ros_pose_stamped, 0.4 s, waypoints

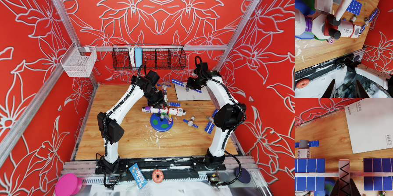R 486 -235 229, 50 20 -84, -16 -93 -32, 16. L 270 -18 280, -10 -64 -76, 15 -77 62, 31. Camera -148 96 863, 64 -2 -77, -3 -100 1
right_pose: {position: {x: 0.4857, y: -0.2347, z: 0.2286}, orientation: {x: -0.952, y: 0.119, z: -0.247, w: 0.138}}
right_gripper: {position: 0.0157}
left_pose: {position: {x: 0.2698, y: -0.0182, z: 0.2803}, orientation: {x: 0.937, y: 0.056, z: -0.071, w: 0.337}}
left_gripper: {position: 0.0312}

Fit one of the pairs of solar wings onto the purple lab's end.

right_pose: {position: {x: 0.4436, y: -0.1902, z: 0.2575}, orientation: {x: -0.948, y: 0.056, z: -0.238, w: 0.202}}
right_gripper: {position: 0.0000}
left_pose: {position: {x: 0.2379, y: -0.0121, z: 0.2917}, orientation: {x: 0.901, y: 0.074, z: -0.168, w: 0.393}}
left_gripper: {position: 0.0320}
